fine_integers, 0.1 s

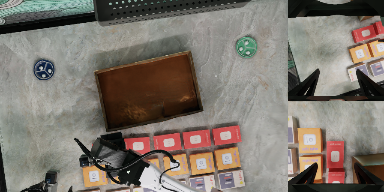R 287 171 73, 7 37 -92, 100 0 7, 89. L 205 344 117, 44 -15 -89, -31 -95 1, 90. Camera 406 35 1273, 4 -1 -100, -14 -99 0
28666,17107,7349,-20271,-20506,-4692,8934,20477,34424,11664,29372,-4614,7212,8989

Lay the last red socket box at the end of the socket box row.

27084,14530,11362,-20187,-20124,-3633,9022,20487,34420,11664,29375,-4627,7236,9054
